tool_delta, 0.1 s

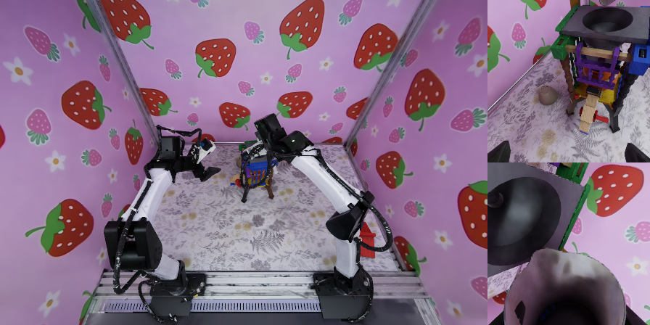R 91 545 568, -3 60 80, -46 -72 51, 70. L -132 615 519, 71 49 51, 50 15 -85, 94. Camera 882, -1 77 64, 100 1 0

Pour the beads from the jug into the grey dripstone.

R499499504500492495459 L500500500500500500501
